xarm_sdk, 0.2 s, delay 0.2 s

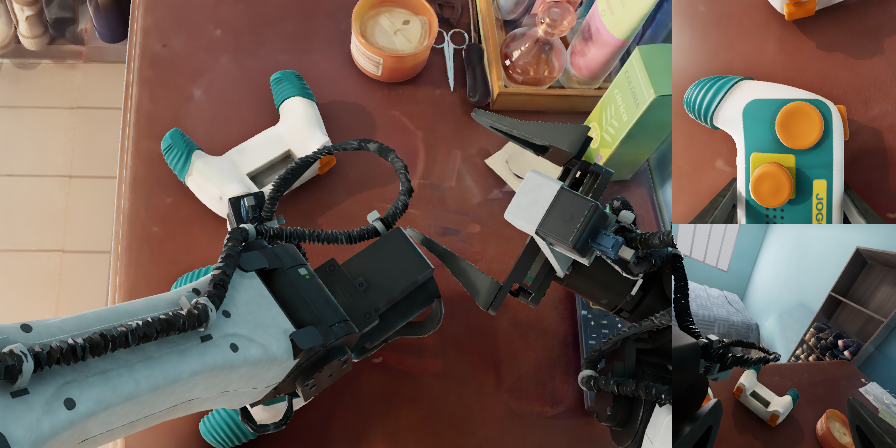R 273 -129 223, 54 84 2, 75 -49 44, 89. L 225 3 38, 37 12 -92, 26 -97 -2, 63. Camera 3 0 703, 44 -8 -89, -4 -100 7
right.set_servo_cartesian([272.5, -128.7, 223.4, 86.8, -63.7, 150.2])
right.set_gripper_position(807)
left.set_servo_cartesian([225.2, 3.4, 37.8, -178.7, -23.1, 14.3])
left.set_gripper_position(568)

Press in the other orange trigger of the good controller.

right.set_servo_cartesian([272.8, -128.7, 223.6, 86.8, -63.8, 150.2])
right.set_gripper_position(814)
left.set_servo_cartesian([225.8, 2.5, 32.4, -178.9, -23.3, 14.4])
left.set_gripper_position(432)
